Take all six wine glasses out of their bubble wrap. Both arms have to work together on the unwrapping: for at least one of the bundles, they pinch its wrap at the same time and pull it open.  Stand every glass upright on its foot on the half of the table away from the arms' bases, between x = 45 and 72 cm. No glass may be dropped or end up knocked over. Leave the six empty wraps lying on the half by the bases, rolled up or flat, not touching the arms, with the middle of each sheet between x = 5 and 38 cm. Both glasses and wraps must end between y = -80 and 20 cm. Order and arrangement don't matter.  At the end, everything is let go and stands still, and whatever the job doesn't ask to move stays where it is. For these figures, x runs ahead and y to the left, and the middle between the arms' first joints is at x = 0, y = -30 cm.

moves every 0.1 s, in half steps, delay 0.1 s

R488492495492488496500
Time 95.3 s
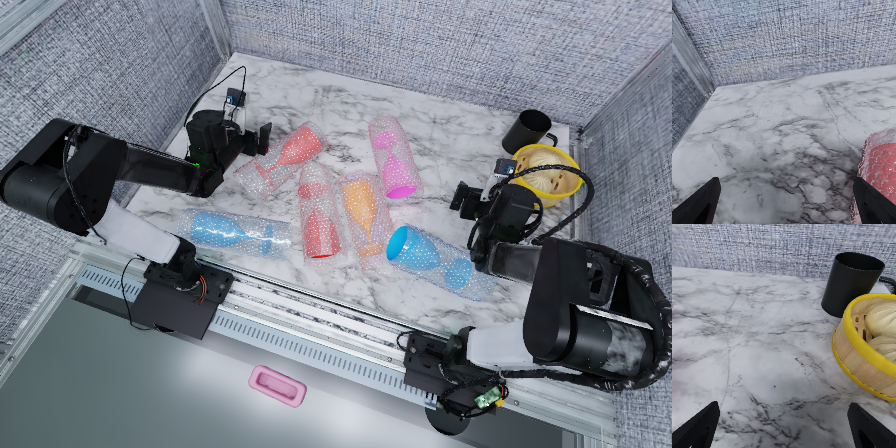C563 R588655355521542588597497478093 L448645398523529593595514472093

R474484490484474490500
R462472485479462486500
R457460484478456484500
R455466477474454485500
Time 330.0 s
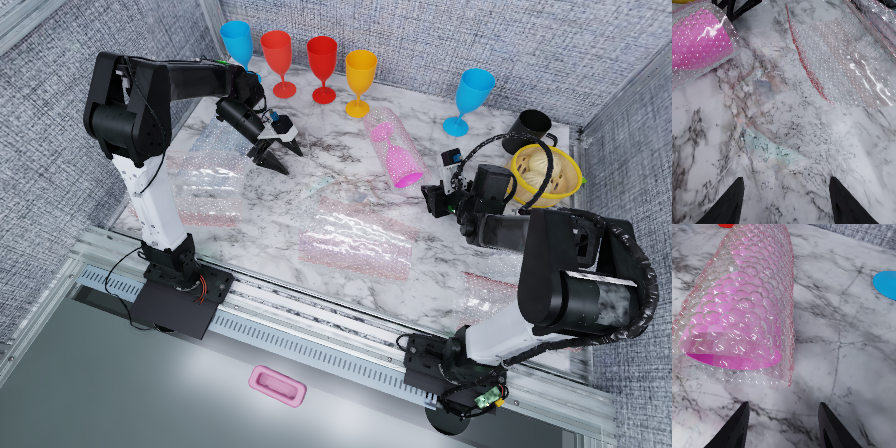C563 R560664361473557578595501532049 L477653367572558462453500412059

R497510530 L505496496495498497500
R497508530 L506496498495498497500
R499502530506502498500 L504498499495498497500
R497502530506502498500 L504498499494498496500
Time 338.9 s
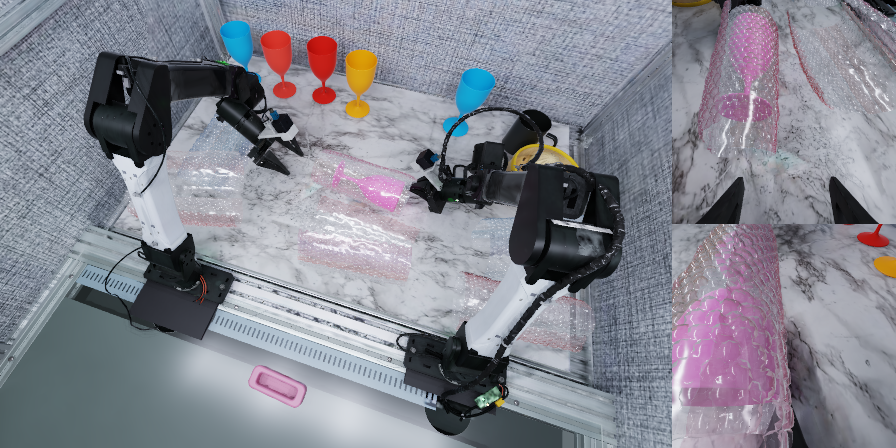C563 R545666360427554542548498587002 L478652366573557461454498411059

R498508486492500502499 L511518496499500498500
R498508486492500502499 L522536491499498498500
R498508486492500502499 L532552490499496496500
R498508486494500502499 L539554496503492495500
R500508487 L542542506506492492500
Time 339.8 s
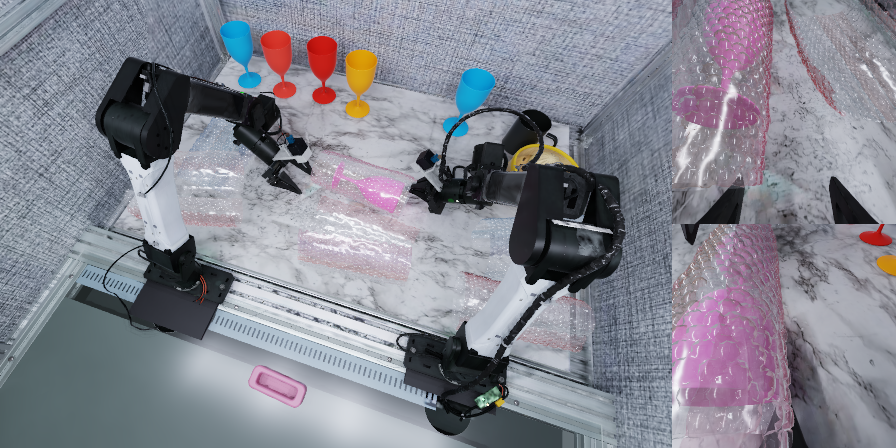C563 R545666359426554541548500588002 L484664360573556460455495411059

R501508491 L530506507506496494500
R499508492 L525504507504496494500
R499508492 L521502508504496494500
R500508494 L520500510504496494500
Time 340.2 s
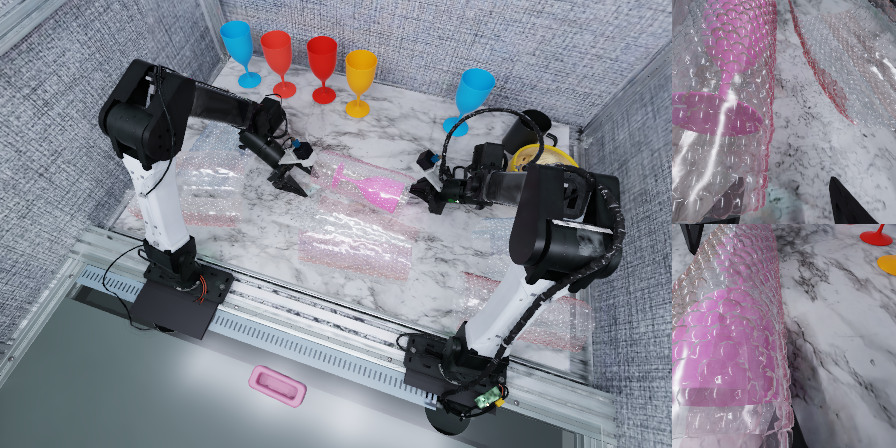C563 R545666359426553541548500588002 L487666360573556461456496410059

R500508494 L522502510504498494500
R500508494 L521500508504498494500
R500508494 L519500507504498494482
R502508493 L515500508504498494482
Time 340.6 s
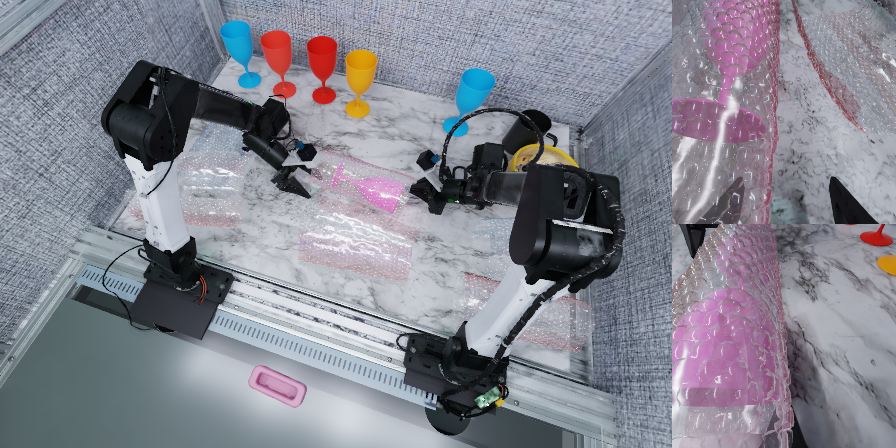C563 R545666359426553541548500588002 L489667359573556462456496410055

R500508494 L514498510504498494460
R500508494 L510496511504498494460
R501508496 L509496510503498495473
R503508497 L507496508503498495495
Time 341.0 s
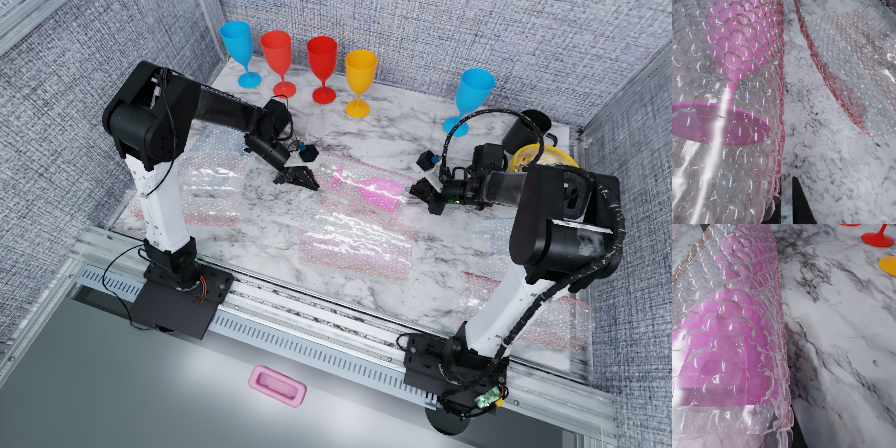C563 R544666358425553540548501588002 L490668360574556463457498410004

R504508499 L505498503
R504506501 L503498501
R504506501 L503498501
R504506501 L503496501
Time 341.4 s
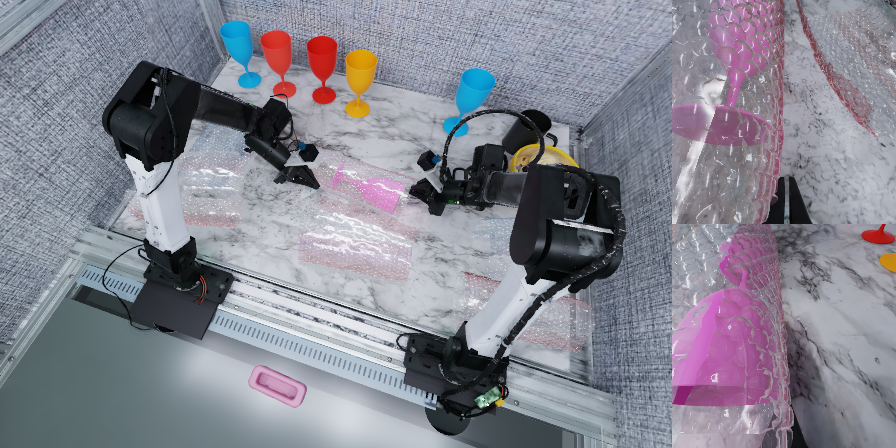C563 R544666358425553540548502588002 L491668360574556464457499410002

R504506501 L503496501
R504506501 L503496501
R504506501 L503496501
R504506501 L503496501
R504506501 L503496501
R504506501 L503496501
R504506501 L503496501
R504506501 L503496501
R504506501 L503496501
R504506501 L502496499
R504506501 L503498501
R504506501 L502498499
R504506501
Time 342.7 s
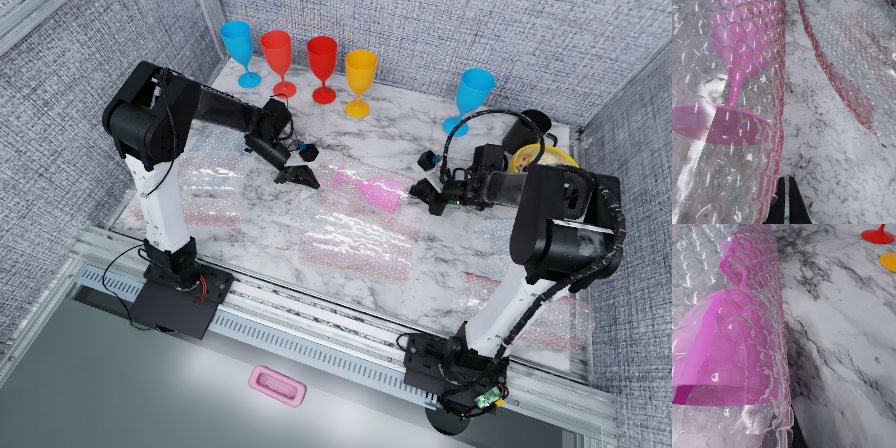C563 R544666358425553540548502587002 L491668360575556464457499410001

R504506501
R504506501 L502496499
R504506501 L502496499
R503506501 L502496499
R503506501 L502496499
R504506501
R504506501
R504506501
R504506501
R504506501
R504506501
R504506501
R504506501
R504506501 L498498494
R504506501 L496498489
R504506501 L495498485
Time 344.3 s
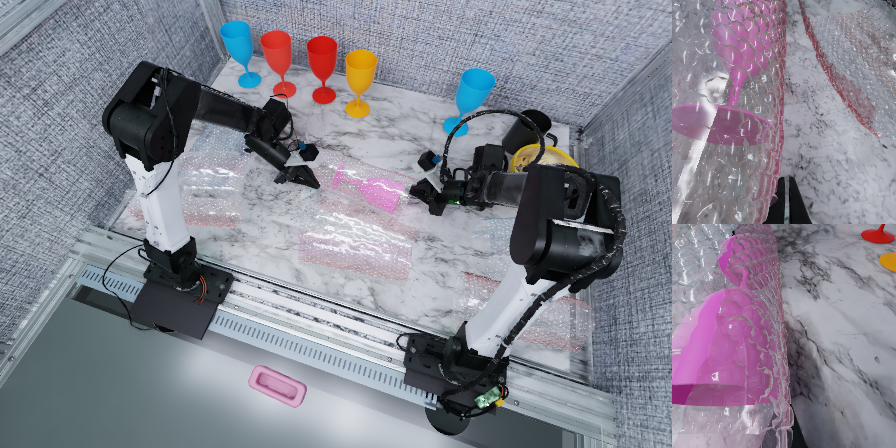C563 R545666358425553540548502587002 L491668360575556464458499409001

R504506501 L492496482
R504506501 L490494476
R504506501 L488494475
R505506503 L491494478
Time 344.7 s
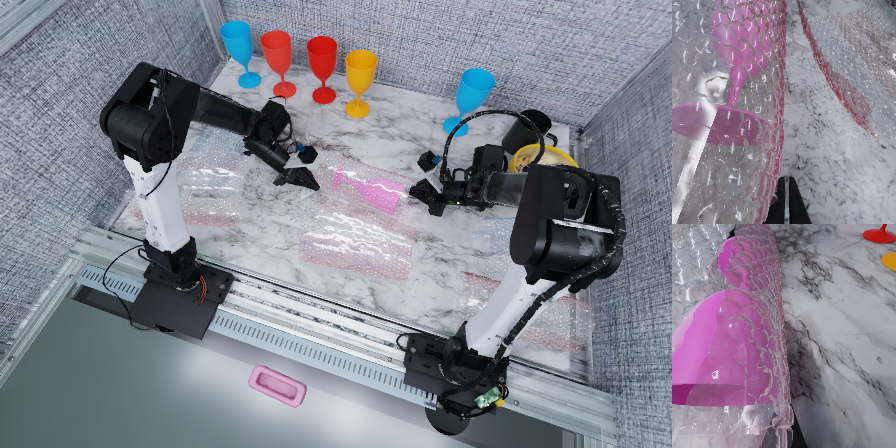C563 R544666357425553539548503588002 L490668359576555465458500409001

R506506504502502493499 L493494483
R506506506502502493499 L493496485
R508506506502502493499 L493496485
R508506506502502493499 L493496485
R508506506502502493499 L494496487
R506506506502502493499 L494496487
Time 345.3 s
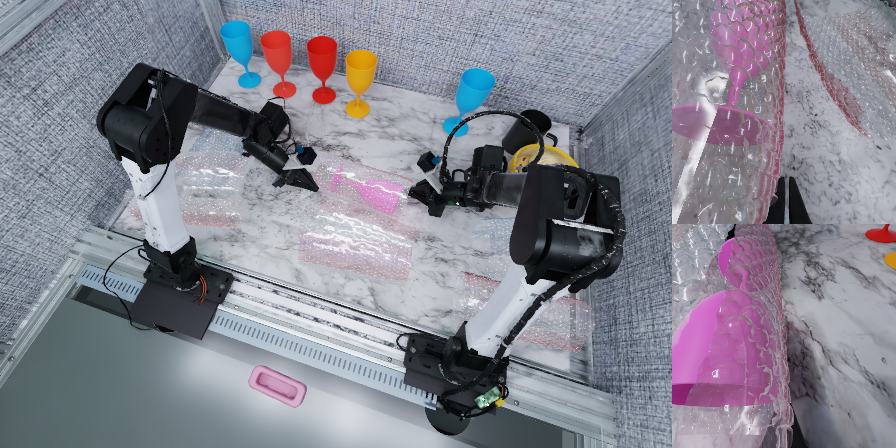C563 R544666357424552539548504588002 L490668358576555465459499409001

R507506508502502493499 L494496489
R509504508504502492499 L494496489
R509504508504502492499 L494496489
R509504508504502492499 L494496489
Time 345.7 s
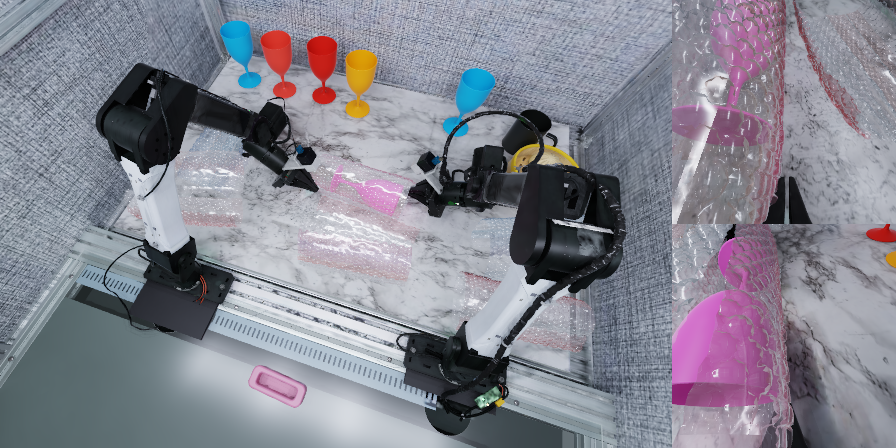C563 R544666357424552538548505588002 L490668358576555465459499409001

R507504508504502492499 L495498491
R507504510504502492499 L498500492
R510504511506502492499 L498502494
R510504511506502492499 L498502494
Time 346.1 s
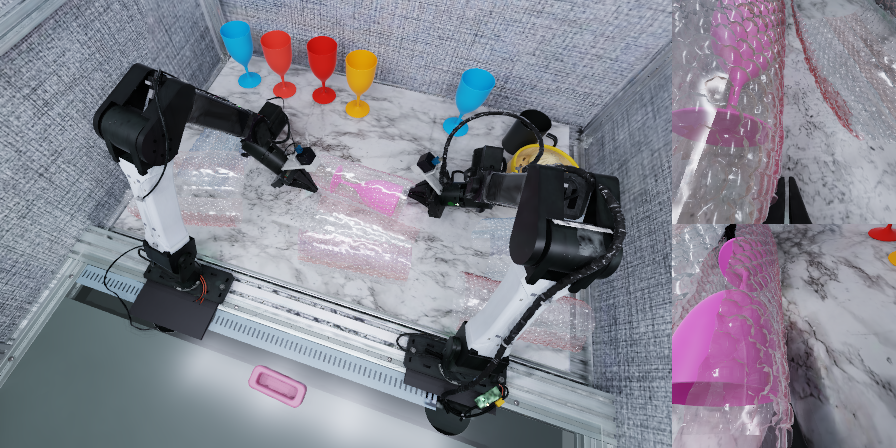C563 R543666356423552538547506588002 L489667357576555465459499409001

R510504511506502492499 L498502494
R508504512506502492499 L499502496
R508504512506502492499 L499502496
R511504513506502492499 L499502496
R511504513506502492499 L499502496
R511504513506502492499 L499502496
R509504514506502492499 L499502496
R509504514506502492499
R509504514506502492499
R509504514506502492499
R511504515497502497499 L499502496511502496500
R512504517486502502499 L498502492520502491500
R512502519477502507499 L496502493530502488500
R513502521473502509499 L499502496533502485500
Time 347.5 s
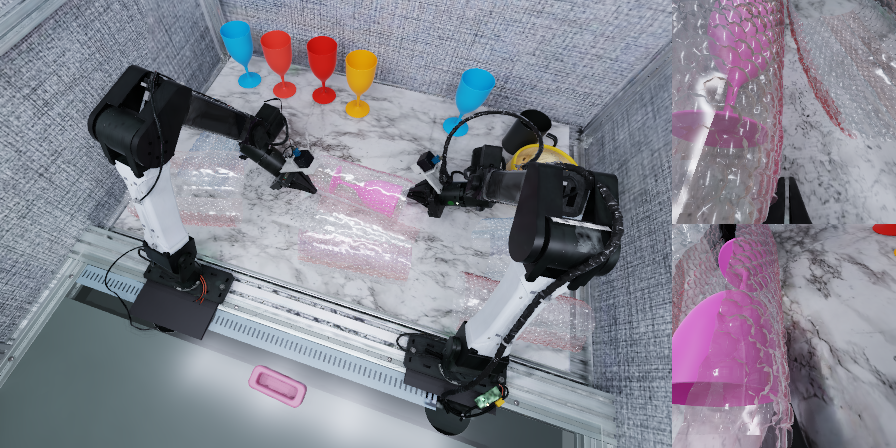C563 R543666356422552534546512588002 L489667356577555467458504409001

R517500522474502510499 L502502499537502484500
R517496522474504510499 L503502501539502483500
R521494520474504510499 L505498503540502481500
R524492522474504510499 L508496504539502479500
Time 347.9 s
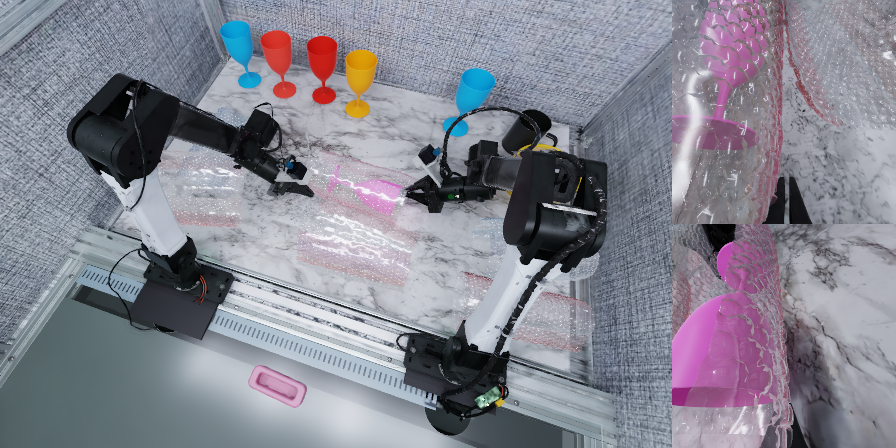C563 R542667357417551524544532584002 L487668354580555476459521411002

R524490522475504512499 L509494503539502479500
R524488522475504512499 L509494503539502479500
R526486521476504512499 L509492503539502477500
R526484523477504514499 L508490504539502477500
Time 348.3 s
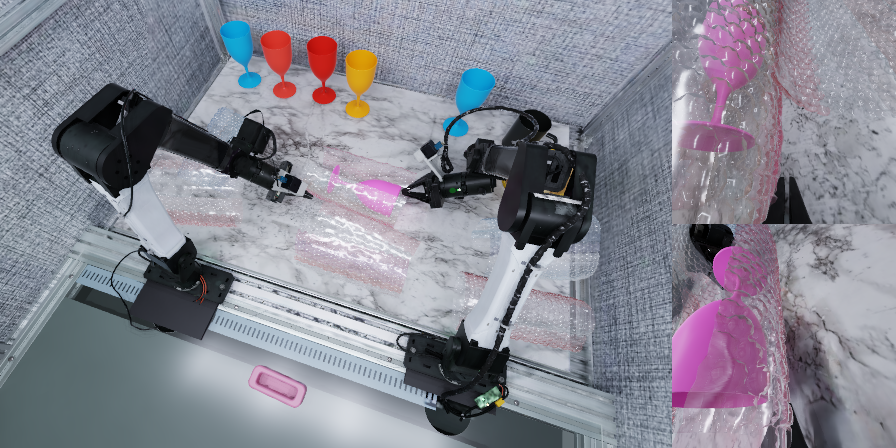C563 R543668358413548515541549577002 L487668353584552485461539417002

R526484523477506514499 L508488504539502477500
R526482523478506516499 L508486504539504477500
R528482522478506516499 L509486501539504477500
R529480524478506516499 L509484501541504476500
